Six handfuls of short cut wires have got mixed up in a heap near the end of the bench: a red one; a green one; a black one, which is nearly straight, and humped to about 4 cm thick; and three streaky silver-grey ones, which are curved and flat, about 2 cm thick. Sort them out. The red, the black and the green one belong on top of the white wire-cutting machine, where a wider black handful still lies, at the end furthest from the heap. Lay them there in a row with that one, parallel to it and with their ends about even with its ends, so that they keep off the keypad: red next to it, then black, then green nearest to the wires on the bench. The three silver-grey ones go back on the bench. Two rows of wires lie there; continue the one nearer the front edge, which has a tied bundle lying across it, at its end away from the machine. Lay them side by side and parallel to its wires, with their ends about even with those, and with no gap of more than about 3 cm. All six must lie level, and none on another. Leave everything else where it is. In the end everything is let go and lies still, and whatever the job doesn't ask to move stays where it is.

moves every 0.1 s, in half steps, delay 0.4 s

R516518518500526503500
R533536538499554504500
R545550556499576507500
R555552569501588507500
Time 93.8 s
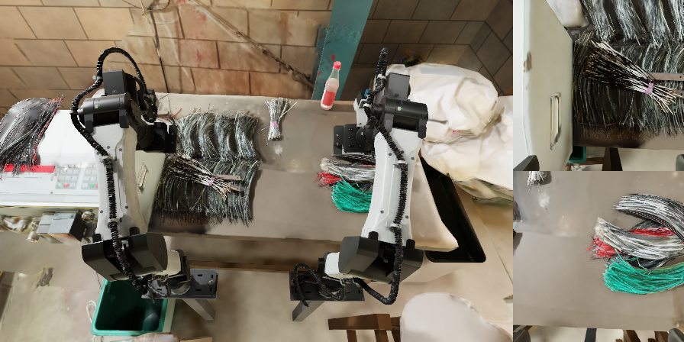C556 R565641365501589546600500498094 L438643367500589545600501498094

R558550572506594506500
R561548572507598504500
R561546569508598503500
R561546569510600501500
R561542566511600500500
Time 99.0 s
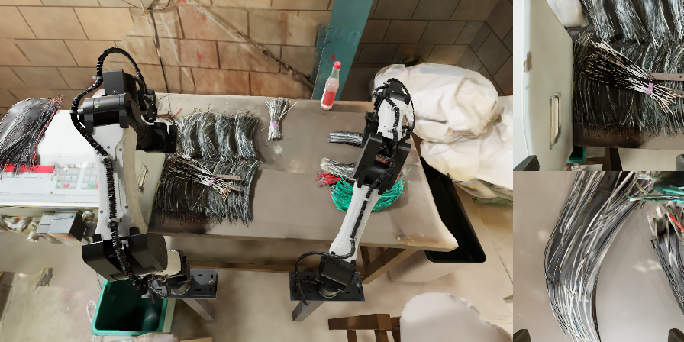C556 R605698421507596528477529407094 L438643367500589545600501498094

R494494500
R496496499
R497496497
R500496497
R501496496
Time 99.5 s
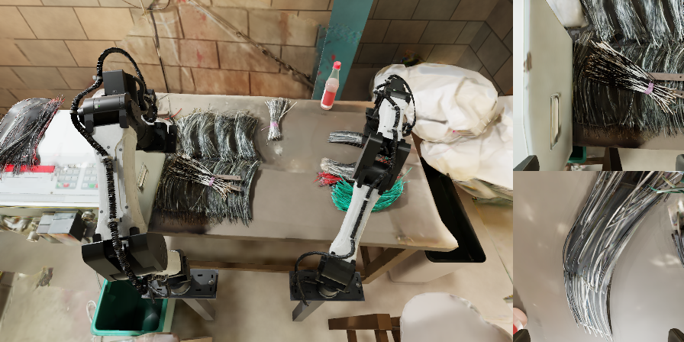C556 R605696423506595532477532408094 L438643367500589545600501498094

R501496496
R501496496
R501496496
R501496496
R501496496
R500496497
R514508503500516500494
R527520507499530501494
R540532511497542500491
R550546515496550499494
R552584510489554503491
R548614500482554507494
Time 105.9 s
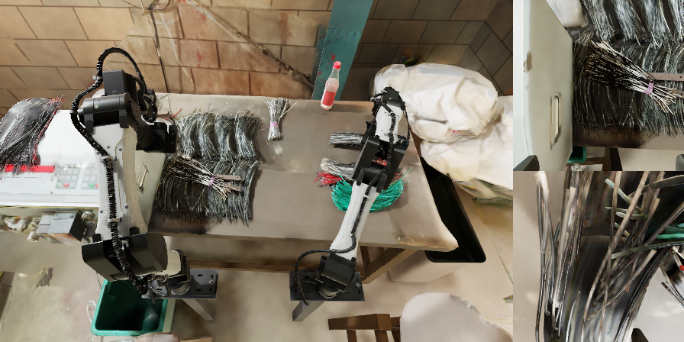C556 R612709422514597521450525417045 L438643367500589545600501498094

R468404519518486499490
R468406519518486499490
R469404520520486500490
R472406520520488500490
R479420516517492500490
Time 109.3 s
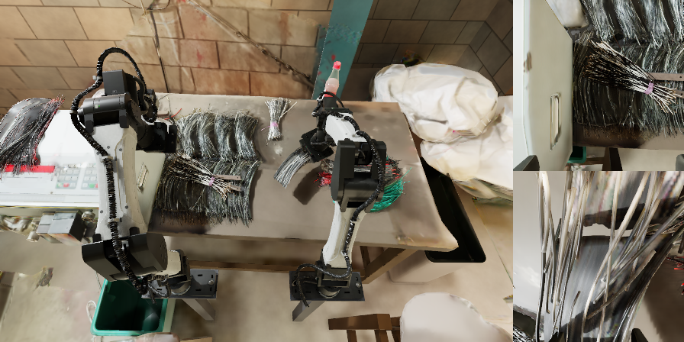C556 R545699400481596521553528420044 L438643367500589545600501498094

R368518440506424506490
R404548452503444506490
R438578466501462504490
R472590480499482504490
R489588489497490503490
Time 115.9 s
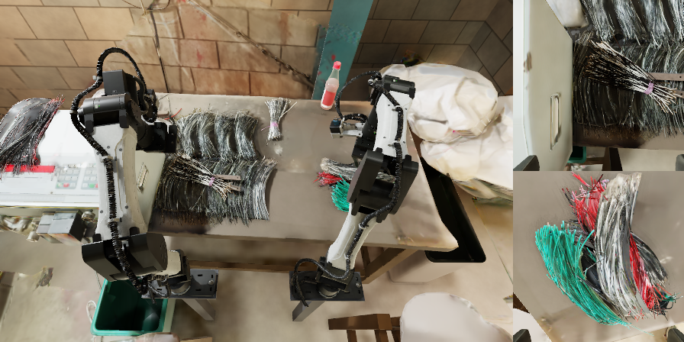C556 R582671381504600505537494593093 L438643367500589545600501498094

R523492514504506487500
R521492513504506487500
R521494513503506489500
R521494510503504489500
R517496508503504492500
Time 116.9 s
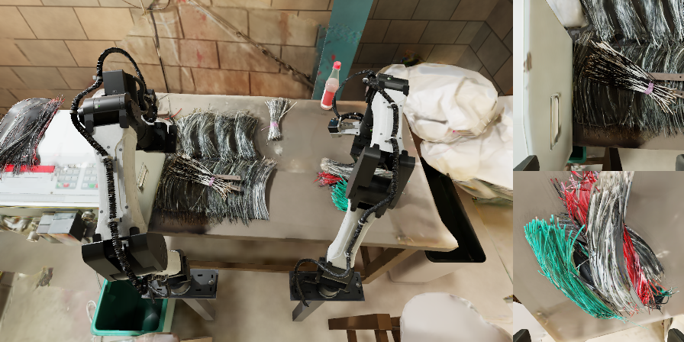C556 R584672384510599503538493592093 L438643367500589545600501498094

hold
R508528500501492496493
R517556500503486492493
R523584497501478490500
R518558499506480489500
R525542508514478486492
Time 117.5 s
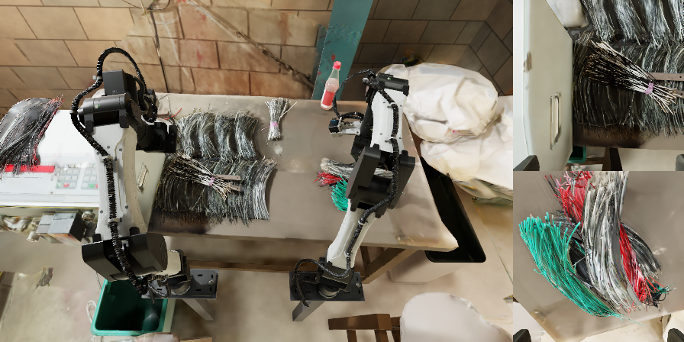C556 R585672385511599504538492592092 L438643367500589545600501498094

R530538513518476484492
R531552506515474484500
R528540506513478487500
R525536508513484490500
R524528513513488493500
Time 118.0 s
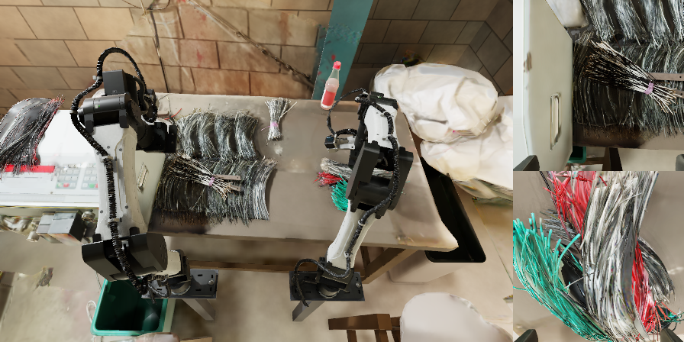C556 R587689384515599503528493596080 L438643367500589545600501498094

R521530507508492494500
R517530503506494494500
R513530499503494497500
R508530494
R508528491
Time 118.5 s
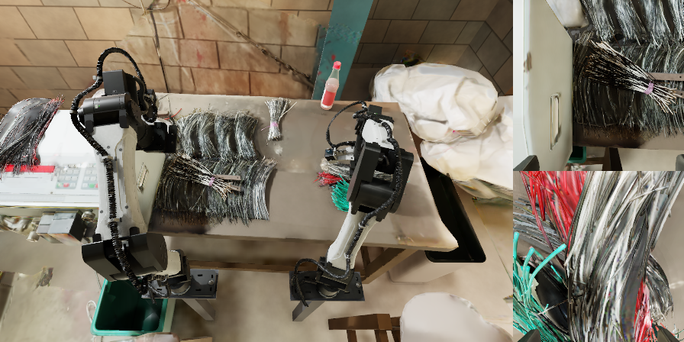C556 R590699386519598509519487597079 L438643367500589545600501498094

R508532489
R507536487
R506540486493498501500
R506538486493498501500
R504530484494498500500
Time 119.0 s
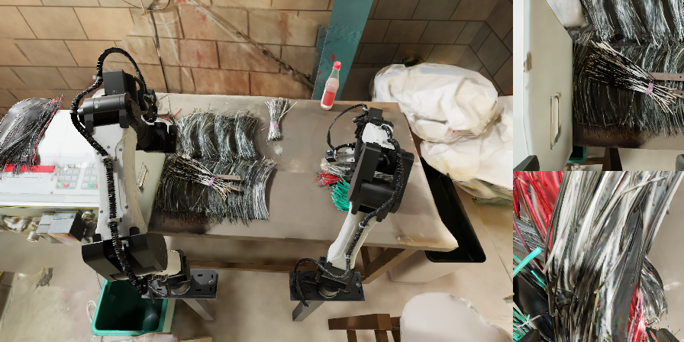C556 R592701387521597513518483597079 L438643367500589545600501498094

R503524483
R503520483
R503518483
R503518483494498503492
R503514483494498503492
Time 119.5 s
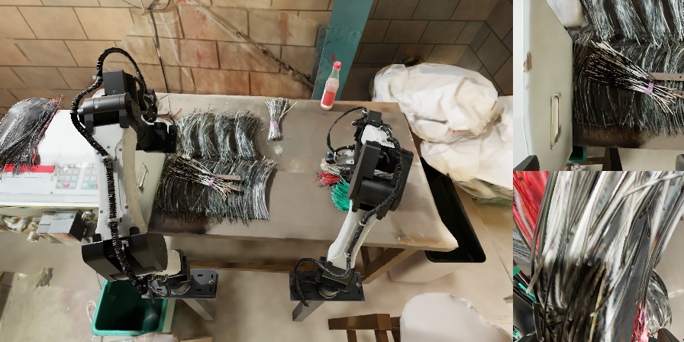C556 R592705388521597512518484597079 L438643367500589545600501498094

R501508490496498501484
R497506494499498501484
R497504497499498501484
R496502499499498501484
R496500499499500501484
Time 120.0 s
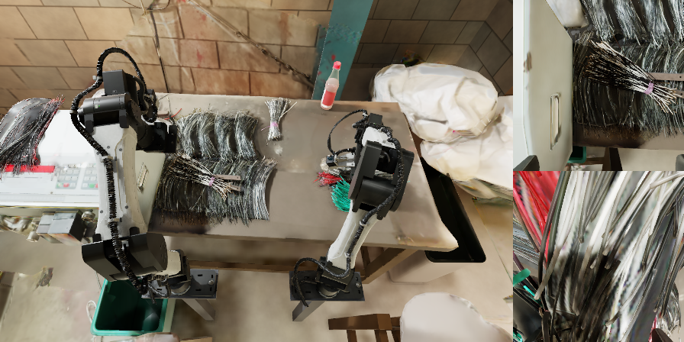C556 R593706386521597511518485597066 L437643367500589545600501498094

R496500499499500501484
R496500499499500501484
R496500499499500501492
R496500499499500501492
R497500497499500501492
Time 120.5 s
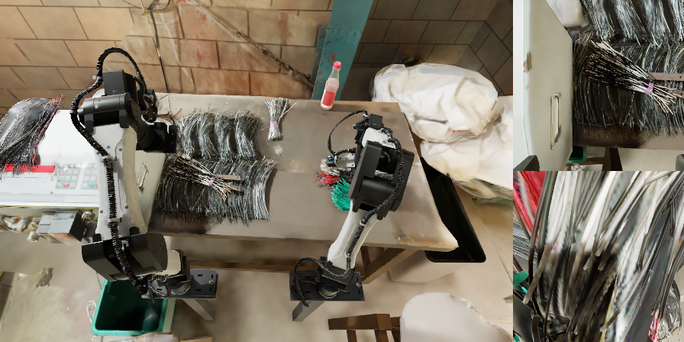C556 R593707386521597512517485597050 L437643367500589545600501498094

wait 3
R493454496
R489410494
R456390487499516501490
R426382489504530501490
R390412481504554504490
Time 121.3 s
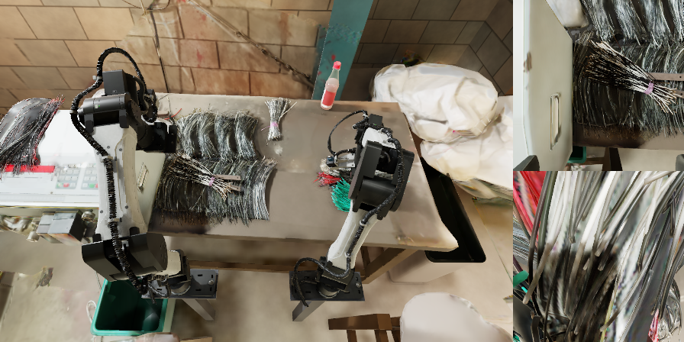C556 R593707386521597511517485597050 L437643367500589545600501498094

R377438474506572506490
R380462471506588506490
R384472469506596506490
R382478471510600507490
R381486472511602508490
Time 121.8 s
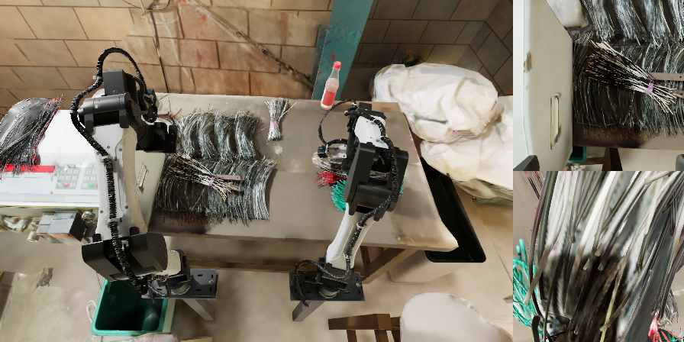C556 R580696384517599503529492595050 L437643367500589545600501498094

R377496471511602511490
R374504471513604513490
R373514472514604514490
R373522478517604514490
R374532488523602514490
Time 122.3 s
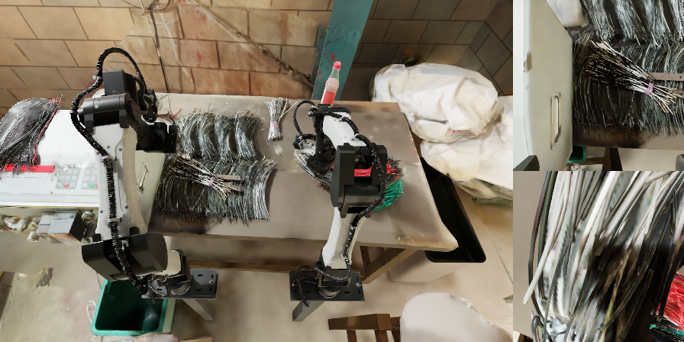C556 R556697380514599494571494570050 L437643367500589545600501498094

R374536499527600513490
R407552512526578511490
R435566523523556511490
R465564530518536510490
R479558530516524507490
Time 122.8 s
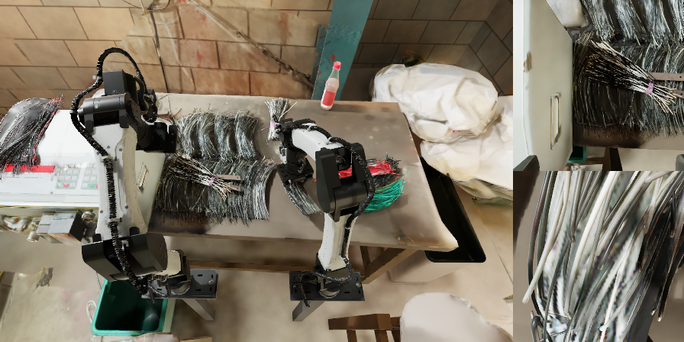C556 R530706370506599489598496518050 L437643367500589545600501498094

R483530528516514507490
R485510527516508507490
R486510523514506506490
R486510523514506506490
R492510523514504506516
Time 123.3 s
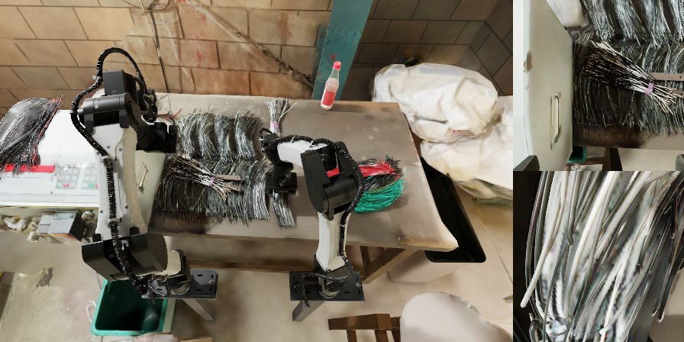C556 R523716369503600492600497496050 L438643367500589545600501498094

R497508523514504506516
R496506521514504506512
R496504518510504504500
R494504517510502504500
R493504516510502504500
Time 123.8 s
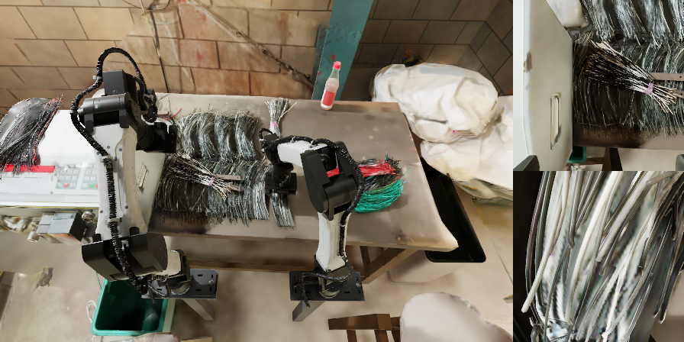C556 R523717370502600494600498495064 L438643367500589545600501498094

R496460516510502504500
R496414516510502504500
R526384517513488501500
R555358515518474499500
R592358507520460494507
R613372497520450489507
R622386494518442484508
R620390495518436484500
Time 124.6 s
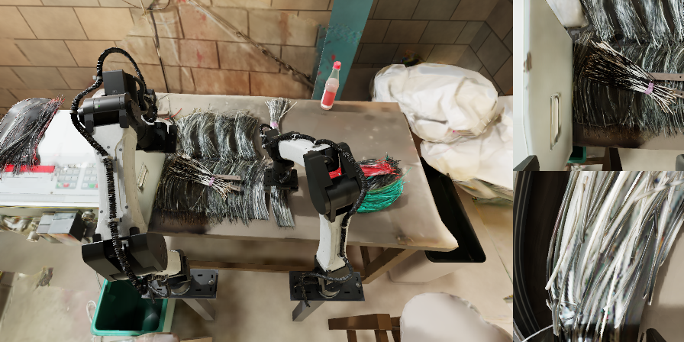C556 R523710372501600496600499497064 L438643367500589545600501498094

R620390495521434484506
R619388497523432486500
R616386497524430487506
R612384498525428489500
R606386498525426491506
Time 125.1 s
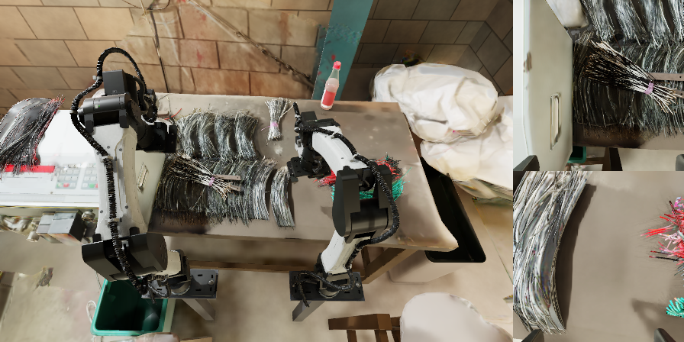C556 R547689371504600508597495524077 L438643367500589545600501498094

R600386495527424493500
R595386495527422496506
R589388493528422497505
R586392495525420500507
R583406495523420503500
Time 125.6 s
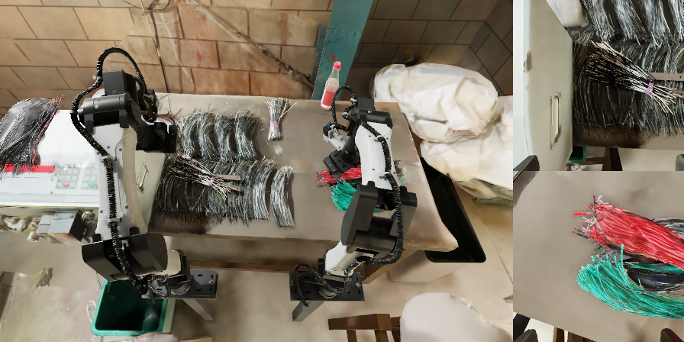C556 R573672371505598521583485553086 L438643367500589545600501498094

R542440497514436506500
R501466496509454506500
R470482493506470506500
R470480499507480504500
R479478504508488503500
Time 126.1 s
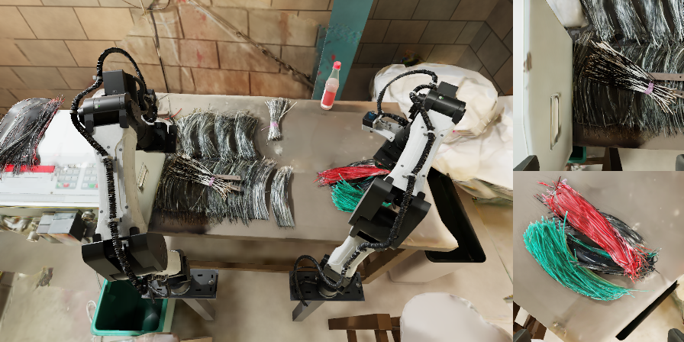C556 R596655370499594534562474574093 L438643367500589545600501498094

R483478506510490501500
R487480504508494500500
R490484504506496500500
R494488500
R497490500
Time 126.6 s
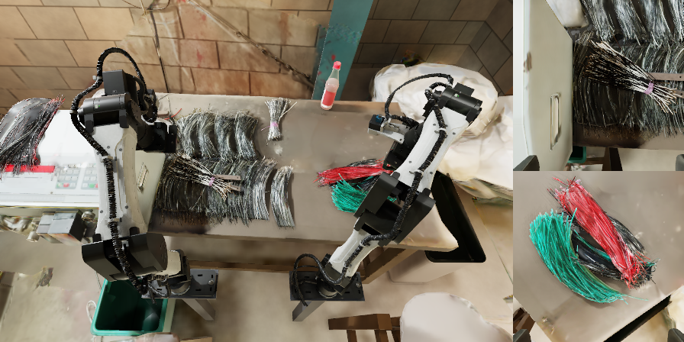C556 R595653369491594534551475582093 L438643367500589545600501498094

R500494497
R500496497
R500496497
R500496497
R501496499
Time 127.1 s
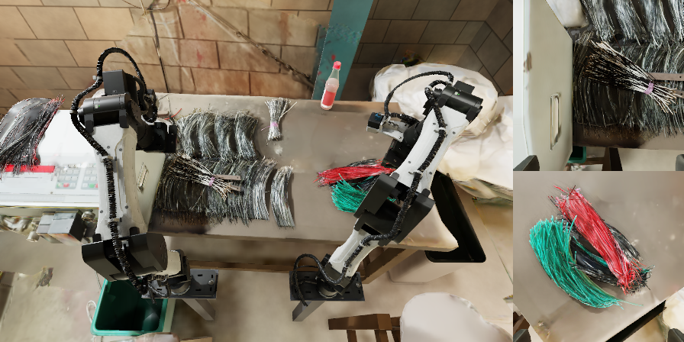C556 R594652370490593536549474583094 L438643367500589545600501498094

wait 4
R489536526489486497500
R475574551476472496500
R466610574463460492500
R475638585455456489500
R486646585452456483500
R489638582457454478500
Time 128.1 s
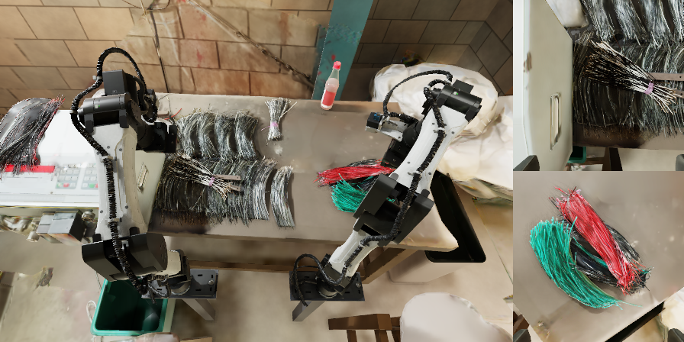C556 R592652371489593535547474584094 L438643367500589545600501498094

R500594554472468480500
R510558521480482486500
R521528501490492490500
R524518498491496492500
R520524494491498494500
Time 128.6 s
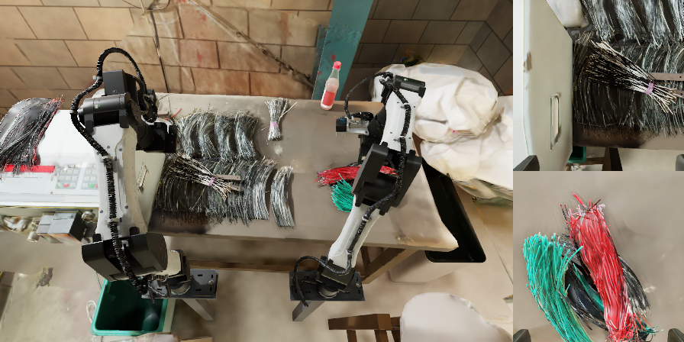C556 R582676389487599505515497599094 L438643367500589545600501498094

R518526493490500496500
R514528494490500499500
R511526494490500499500
R506518494494500500500
R501506496
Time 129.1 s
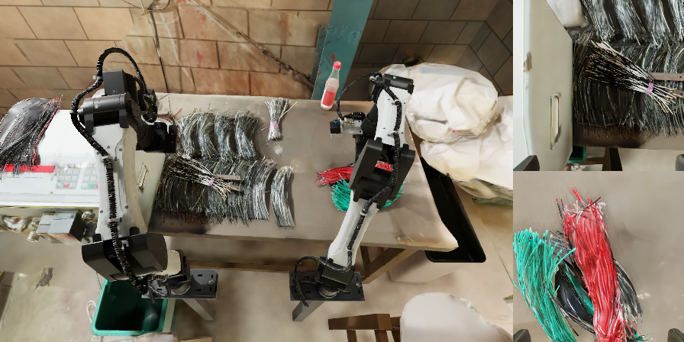C556 R582676390491599505512496599094 L438643367500589545600501498094

hold
hold
hold
hold
R499496501
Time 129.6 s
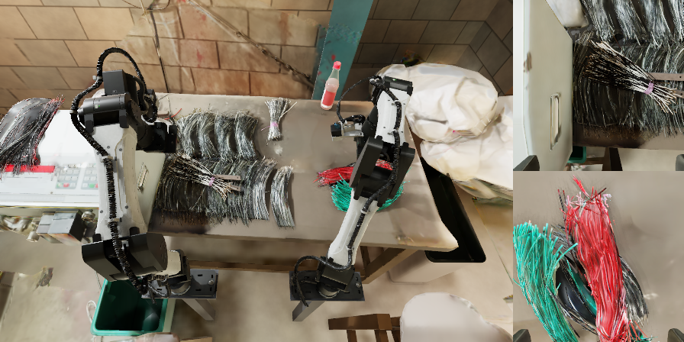C556 R584680390492600501511500599094 L438643367500589545600501498094

R499494501
R499494501
R499494501
R499496501
R499494501
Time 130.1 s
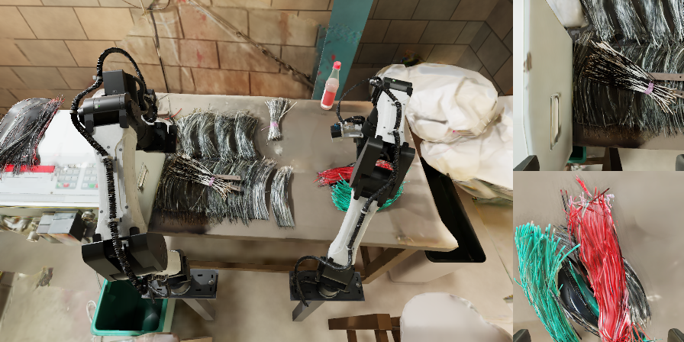C556 R584680389492600500512501599094 L438643367500589545600501498094

R500494503
R500494503
R500494503
R493522504500494492492
R487552504497486486492
R483576506496478479493
R486558514500480480500
R490558521504478479489
R496560524507478476490
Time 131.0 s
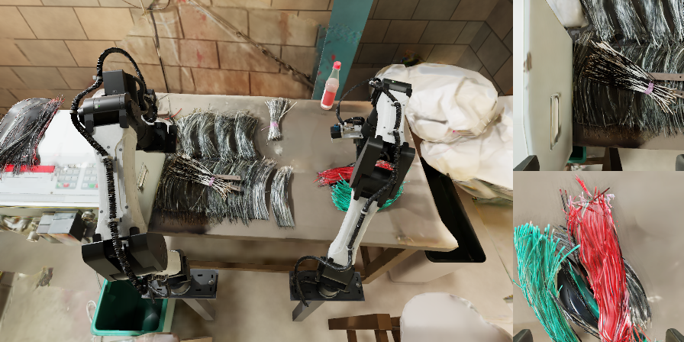C556 R584684388493600498511503599086 L438643367500589545600501498094

R494572520504478473494
R494554520504482479500
R502546524506486483500
R510542521507492487500
R510546513504494490500
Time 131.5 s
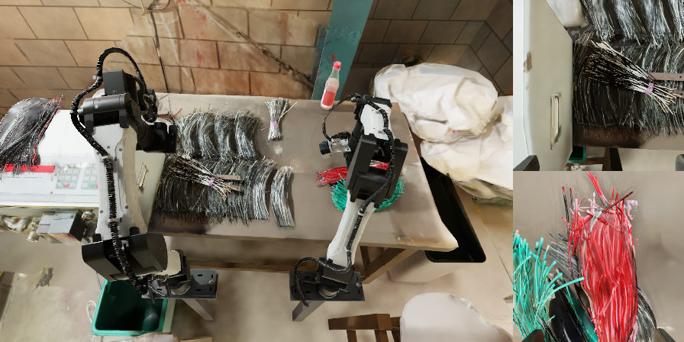C556 R580697388501600495500505600075 L438643367500589545600501498094

R506546508500494492500
R506540508500496494500
R504534507500496494500
R503538503497496494500
R503538500496496496500
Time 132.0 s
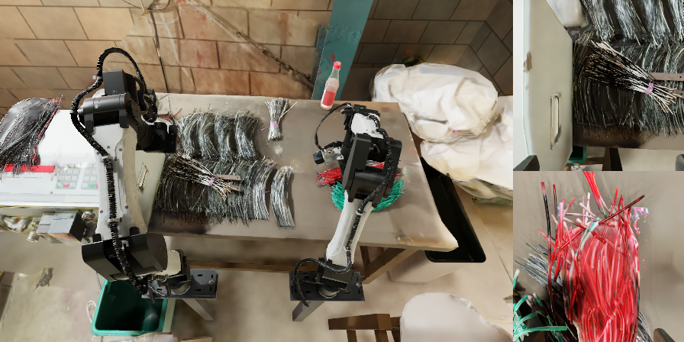C556 R580706389507600497495503600074 L438643367500589545600501498094

R504538501496496496500
R503540500493496496500
R501540499493498496500
R503538497492498497500
R503538494492498497500
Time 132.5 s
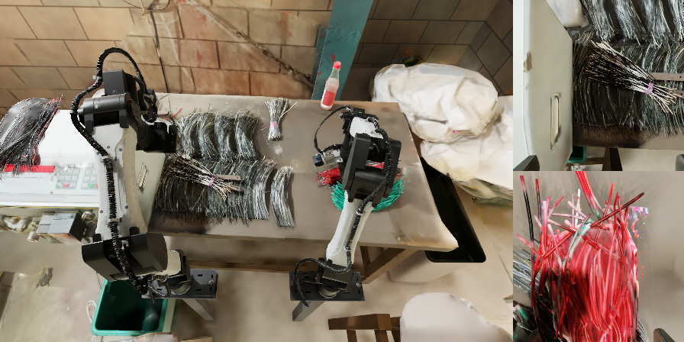C556 R580709390509600500494500600074 L438643367500589545600501498094

R501536493490498499500
R499534493489498497500
R499534493489498497492
R499534493489498497492
R500528494492498497484
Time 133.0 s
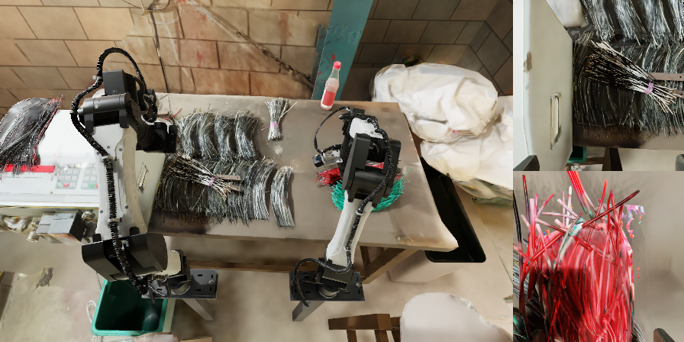C556 R580710391509600502494499600074 L438643367500589545600501498094

R500512497496498499484
R500508503499498499484
R497508506501498499484
R497506508503498500484
R496506507501500501484
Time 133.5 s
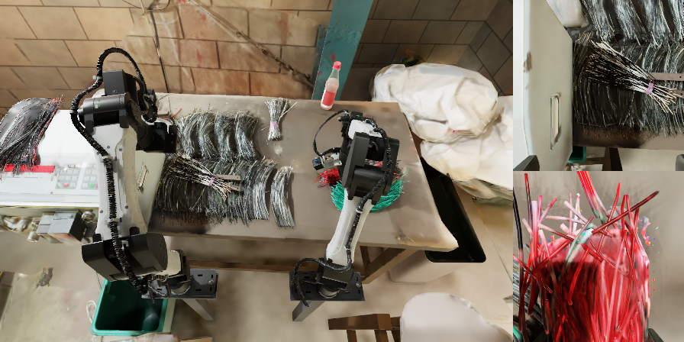C556 R581713389510599497494504600058 L437643367500589545600501498094

R497506506501500501484
R497506506501500501492
R499504504501500501492
R499504504501500501492
R499504504
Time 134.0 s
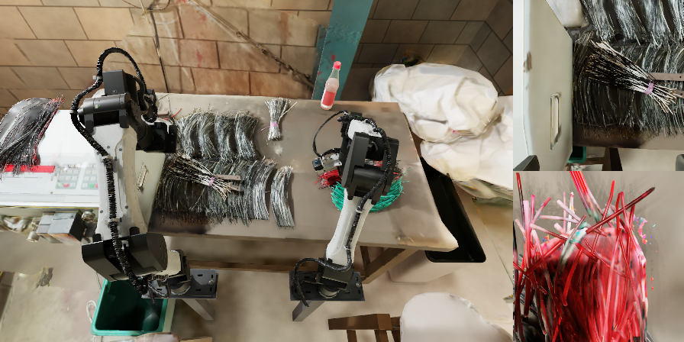C556 R581713389511599496493505600042 L437643367500589545600501498094

R499504504
R499502504
R499502504
R499502504
R499502504
R499502504
R499502504
R499502504
R499502504
R499502504
R499502504
R493458501
R487414501
R467388499503520503490
R448374490503538503490
R438390472499562507490
R436402459497578508490
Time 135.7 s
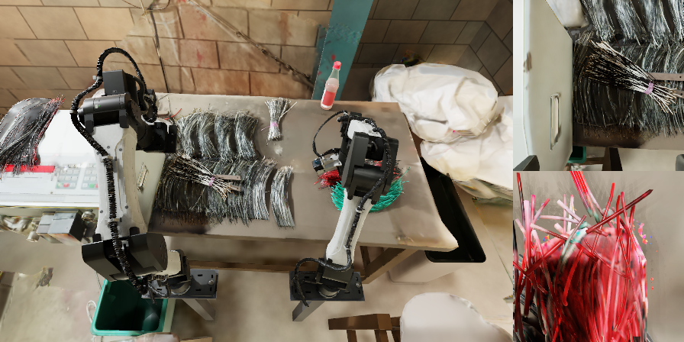C556 R581712389511599496492505600042 L437643367500589545600501498094

R443410458500590508490
R449412461504596507490
R448412465507598507490
R446408469509600506490
R445410471509600506490 L542516494506512500500
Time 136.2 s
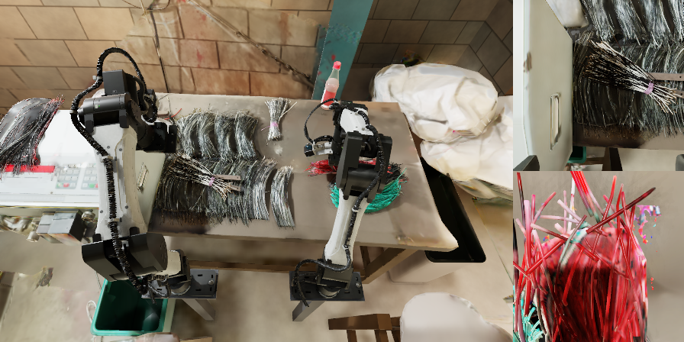C556 R571704392508600494521505598042 L437643367500589545600501498094

R445412468509600506490 L586530490510522499500
R446414469510600504490 L619540485516530499500
R446416466510600504490 L623532490523528497500
R448420462509600506490 L615528498525524497500
R449426461509600506490 L613528505525522494500
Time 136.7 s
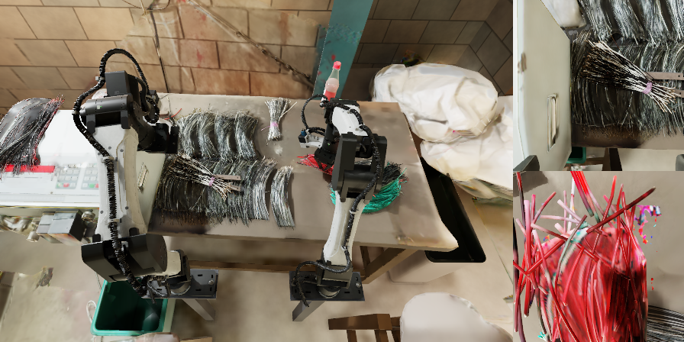C556 R562700391502600493564503577041 L441645366502589545600501494094

R452430463509600506490 L613530508525520494500
R452430466510600504490 L615530509527520493500
R452430469511600503490 L617526509527520490500
R453430473513600501490 L620524512528520486500
R455430475514600500490 L622522514530520484500
